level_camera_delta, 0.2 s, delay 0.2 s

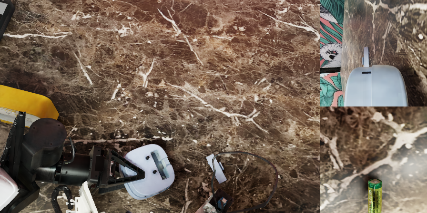R 44 709 -26, 11 98 16, 79 1 -62, 34. L -48 710 90, 94 33 -8, -34 93 -15, 38. Camera 754, 0 95 31, 100 0 0

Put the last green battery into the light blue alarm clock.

R504527499499499497501 L498507499498499502484
